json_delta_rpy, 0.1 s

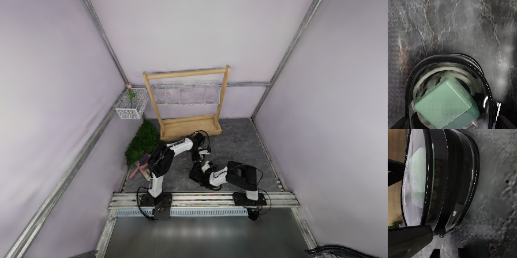R 235 45 17, 82 25 -52, -42 -35 -84, 15. L 295 27 43, 3 -21 -98, -100 -7 -1, 71. Camera -103 50 884, 63 1 -78, -1 -100 -1

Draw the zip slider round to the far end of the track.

{"right": {"position": {"x": 0.0, "y": -4.2, "z": -0.4}, "rotation": {"roll": -0.2, "pitch": 0.0, "yaw": -0.1}}, "left": {"grip": 0.71}}
